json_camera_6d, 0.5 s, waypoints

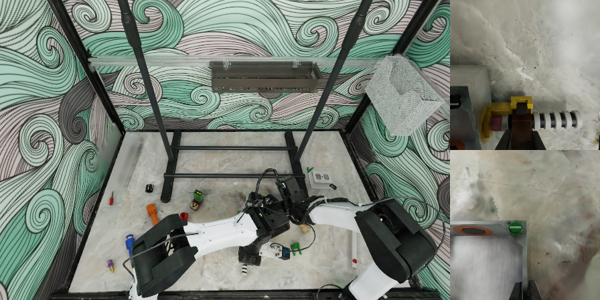R 110 240 836, -70 33 64, 22 -75 62, 4. L 79 341 737, 1 65 76, -19 75 -64, 15. Camera 844, 1 -63 -78
{"right": {"position": [0.110, 0.240, 0.836], "rotation": [-0.681, -0.575, -0.454, 0.217, -0.750, 0.625], "gripper": 0.004}, "left": {"position": [0.079, 0.341, 0.737], "rotation": [0.981, 0.141, -0.130, -0.191, 0.748, -0.636], "gripper": 0.015}}

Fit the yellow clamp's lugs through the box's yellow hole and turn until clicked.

{"right": {"position": [0.110, 0.239, 0.837], "rotation": [-0.689, -0.560, -0.459, 0.206, -0.759, 0.617], "gripper": 0.000}, "left": {"position": [0.078, 0.340, 0.737], "rotation": [0.981, 0.151, -0.122, -0.194, 0.748, -0.635], "gripper": 0.038}}
